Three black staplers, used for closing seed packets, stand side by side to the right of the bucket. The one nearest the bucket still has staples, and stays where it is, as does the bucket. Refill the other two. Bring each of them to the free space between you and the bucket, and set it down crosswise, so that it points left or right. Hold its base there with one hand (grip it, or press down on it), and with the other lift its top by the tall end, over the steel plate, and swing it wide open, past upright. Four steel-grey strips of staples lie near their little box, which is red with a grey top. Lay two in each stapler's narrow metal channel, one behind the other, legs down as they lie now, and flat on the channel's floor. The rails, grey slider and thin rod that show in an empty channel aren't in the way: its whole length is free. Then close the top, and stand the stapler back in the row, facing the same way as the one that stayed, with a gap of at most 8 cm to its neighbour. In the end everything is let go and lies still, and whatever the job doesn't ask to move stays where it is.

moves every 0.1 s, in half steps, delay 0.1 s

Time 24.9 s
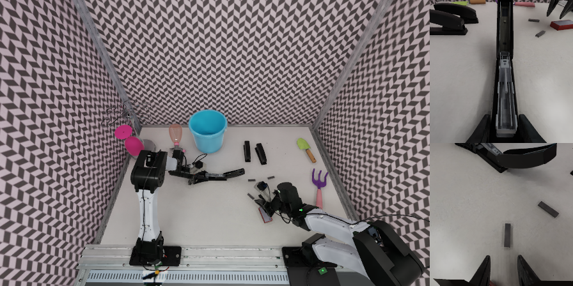C551 R549712336444566550567501574031 L491720370593538498499497400031

R497498510510514507500
R499492512510512507500
R499486514510510507500
R497478518510508507500
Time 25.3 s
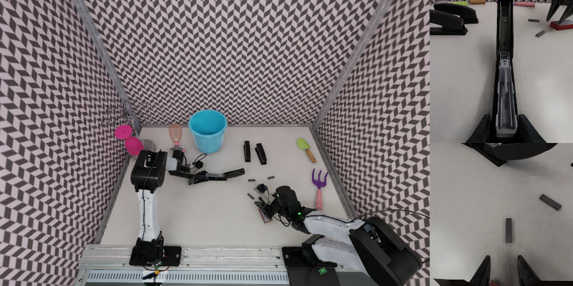C551 R550715335446567552570501571031 L491720370593538498499497400031

R495478516510506507500
R496480515508504506500
R495480514507504508500
R496482512507504508500
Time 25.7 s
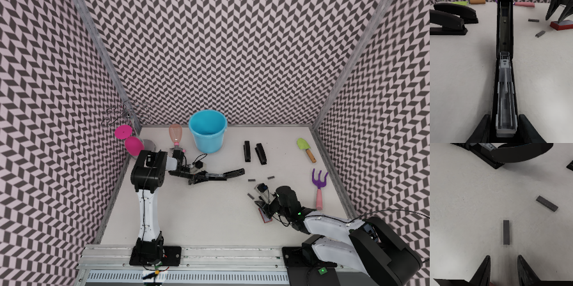C551 R550714336447566554571500570031 L491720370593538498499497400031

R497486510506502505500
R498490506
R500496503
hold
